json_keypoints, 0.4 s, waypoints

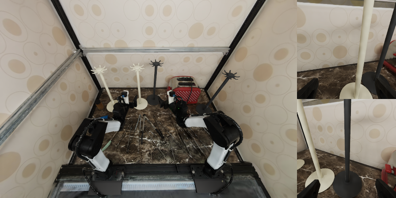R 468 -68 194, 88 47 -2, 47 -88 -1, 90. L 464 192 211, 97 -23 2, -23 -97 0, 90. Camera -54 65 795, 64 -2 -77, -1 -100 1
{"right": {"points": [361.8, -123.9, 196.5, 442.2, -19.2, 194.0, 493.6, -116.6, 193.2]}, "left": {"points": [346.8, 219.9, 209.2, 450.8, 138.5, 211.2, 476.3, 245.8, 210.9]}}

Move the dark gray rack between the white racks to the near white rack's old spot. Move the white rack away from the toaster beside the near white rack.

{"right": {"points": [393.5, -99.2, 196.0, 477.4, 3.0, 193.5, 525.7, -96.8, 193.0]}, "left": {"points": [351.0, 201.4, 198.2, 450.8, 114.8, 196.7, 481.7, 221.3, 196.6]}}
